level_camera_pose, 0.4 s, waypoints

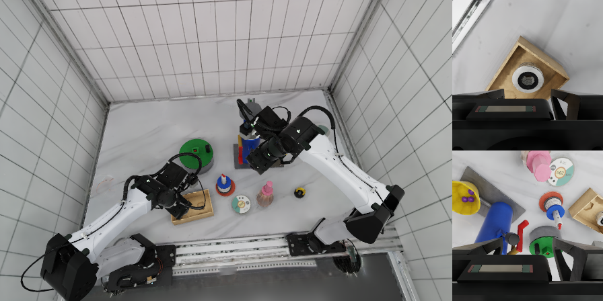R 93 687 367, -25 94 24, -71 -1 -70, 70. L -185 849 268, 13 98 13, -76 1 65, 66. Camera 933, -2 86 50, 100 2 0
R523672342475594524429499430070 L454712317513598513424501565066

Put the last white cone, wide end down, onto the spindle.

R523672342476594524429499430070 L454713317512598513424501565066
